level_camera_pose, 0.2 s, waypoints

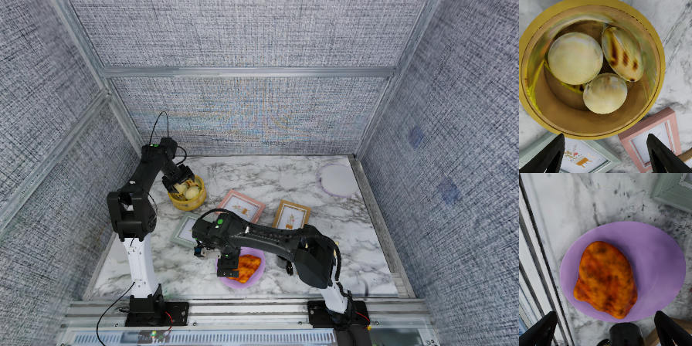R -98 794 273, 0 100 0, 3 0 100, 94. L -328 776 590, 15 98 15, 79 -21 58, 75. Camera 896, 0 76 65, 100 0 0
R475698318500600500503500600094 L418694397515598515579479558075

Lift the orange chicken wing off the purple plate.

R475706318500600500504500600095 L419700399515598516578479558074
